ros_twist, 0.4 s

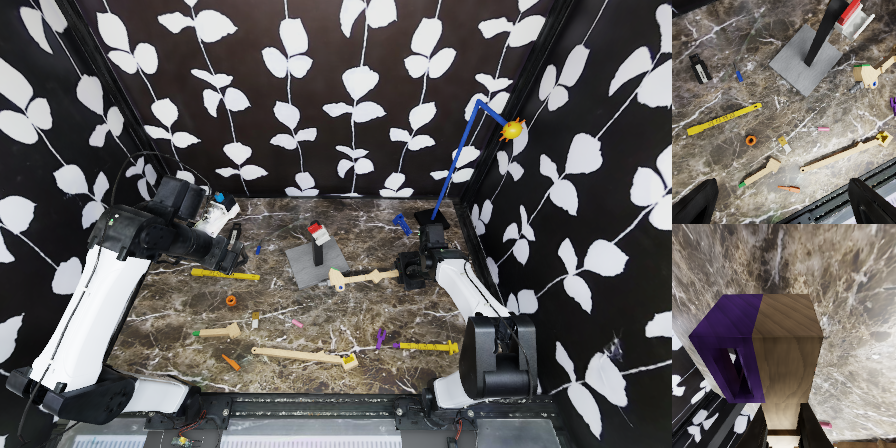R 339 -229 110, 37 39 -84, -88 -14 -45, 20. L 263 191 329, 42 -25 -88, -45 -89 4, 93. Camera -118 -48 892, 64 -1 -77, 0 -100 1

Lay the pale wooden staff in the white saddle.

right_twist: {linear: {x: 0.042, y: 0.055, z: 0.094}, angular: {x: 0.04, y: -0.51, z: 0.25}}
right_gripper: {position: 0.000}
left_twist: {linear: {x: -0.001, y: -0.002, z: 0.003}, angular: {x: 0.00, y: -0.01, z: -0.01}}
left_gripper: {position: 0.093}
